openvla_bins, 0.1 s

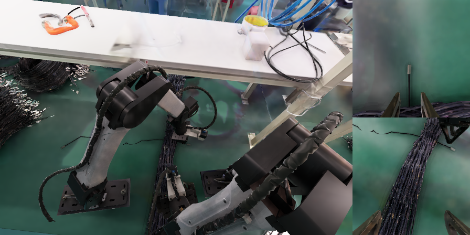R -14 247 526, -24 -9 97, 96 -19 22, 86. L 39 107 726, 21 60 77, -25 79 -55, 30. Camera 714, 6 -54 -84

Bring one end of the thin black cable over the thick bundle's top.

128 128 127 128 128 128 235 128 128 128 128 129 128 83
